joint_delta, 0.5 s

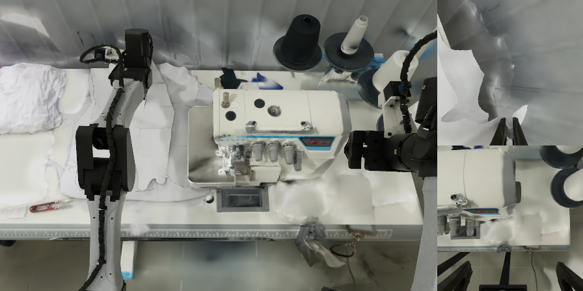R joints -14 78 99 -85 -6 -11, 275 -278 309, 46 0 -89, -2 -100 -1, 93. L joints -3 148 126 -12 -13 -79, 694 237 92, 82 19 -54, 57 -22 79, 9. Camera -7 22 879, 45 -2 -89, 0 -100 2

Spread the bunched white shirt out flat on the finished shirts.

L499560560445511498491
